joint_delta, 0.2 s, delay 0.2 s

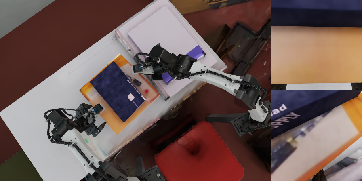R joints 34 128 106 -31 -23 -27, 441 61 117, 26 64 -73, 93 -36 2, 0. L joints 18 118 94 -75 38 99, 374 322 107, 8 -63 -78, -98 -19 6, 94. Camera 275 182 1283, 9 -5 -99, -49 -87 0

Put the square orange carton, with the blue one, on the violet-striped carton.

R417414532394313380500 L338465589566624312499
